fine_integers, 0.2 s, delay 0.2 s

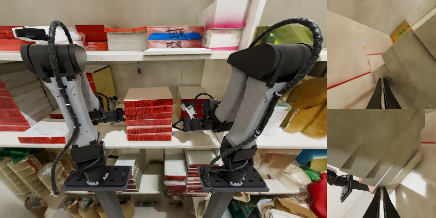R 225 -51 65, 33 89 -33, 65 -46 -60, 8. L 321 199 59, 65 -66 -38, -36 -71 61, 6. Camera -249 2 430, 87 0 -49, 1 -100 0
22514,-5095,6478,-19273,-5265,-8227,770,32134,19856,5852,21200,-793,10324,598

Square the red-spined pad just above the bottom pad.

23887,-4869,6777,-19338,-5305,-8590,843,32071,16811,6839,20397,-2261,9957,716
